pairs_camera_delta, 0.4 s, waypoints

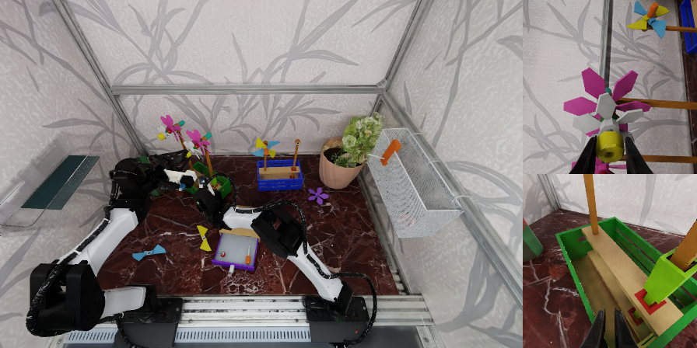R -237 79 964, -37 -37 85, 91 -31 26, 10. L -256 -62 752, 60 -61 52, 5 68 74, 23. Camera 878, 0 -65 -76

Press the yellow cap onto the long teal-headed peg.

R: position x=+8 y=+23 z=+17 rotation rx=-3.3 ry=+2.8 rz=-2.9 grip=-1 | L: position x=+8 y=-10 z=+6 rotation rx=+0.3 ry=-0.3 rz=-0.3 grip=-23
